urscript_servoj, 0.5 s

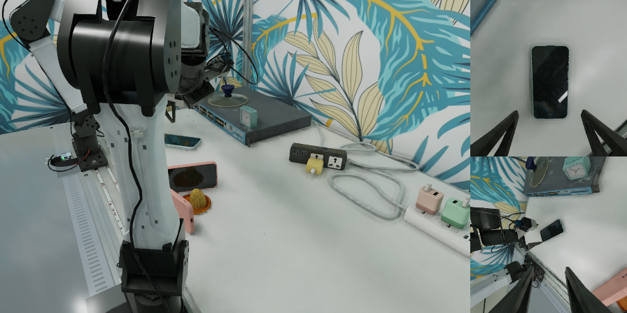R joints 54 87 72 -29 -11 49, 231 62 208, 25 69 -68, 25 -72 -65, 46. L joints 2 71 41 -47 16 50, 233 269 64, 22 -26 -94, -76 -65 1, 91. Camera -59 -598 432, 48 74 -48, 84 -54 0
servoj([0.9432, 1.5127, 1.2557, -0.4990, -0.1963, 0.8585]) # right
rq_move(130) # right
servoj([0.0386, 1.2455, 0.7204, -0.8159, 0.2728, 0.8684]) # left
rq_move(6) # left

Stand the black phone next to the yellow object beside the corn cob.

servoj([0.9423, 1.5136, 1.2611, -0.4783, -0.1882, 0.8606]) # right
rq_move(133) # right
servoj([0.0413, 1.2492, 0.7194, -0.8043, 0.2854, 0.8737]) # left
rq_move(5) # left
